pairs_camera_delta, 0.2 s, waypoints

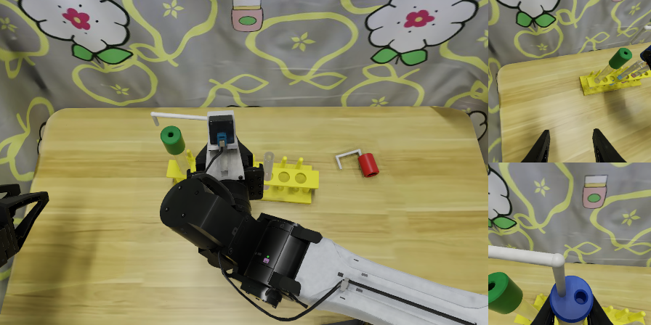R -32 -30 544, -9 -74 67, 100 -7 6, 32. L -282 44 458, 32 -39 86, 94 21 -25, 45. Camera 712, 0 -39 -92

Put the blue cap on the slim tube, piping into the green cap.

R: position x=+3 y=+7 z=+11 rotation rx=+0.0 ry=+1.3 rz=-0.8 grip=-32 | L: position x=+0 y=+0 z=+0 grip=+1
